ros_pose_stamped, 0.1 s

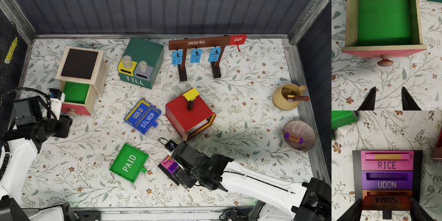R 167 -74 45, 22 25 -94, 72 -69 -1, 63. L 324 339 100, 54 -11 -84, -17 -99 2, 34. Camera 1 2 928, 40 -1 -92, -1 -100 1
right_pose: {position: {x: 0.1672, y: -0.0742, z: 0.0448}, orientation: {x: -0.907, y: -0.385, z: -0.153, w: 0.072}}
right_gripper: {position: 0.0626}
left_pose: {position: {x: 0.3238, y: 0.3387, z: 0.1000}, orientation: {x: 0.955, y: -0.080, z: 0.283, w: 0.033}}
left_gripper: {position: 0.0335}

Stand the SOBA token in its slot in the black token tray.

right_pose: {position: {x: 0.1670, y: -0.0766, z: 0.0414}, orientation: {x: -0.909, y: -0.382, z: -0.155, w: 0.065}}
right_gripper: {position: 0.0516}
left_pose: {position: {x: 0.3267, y: 0.3416, z: 0.0986}, orientation: {x: 0.954, y: -0.075, z: 0.289, w: 0.024}}
left_gripper: {position: 0.0343}
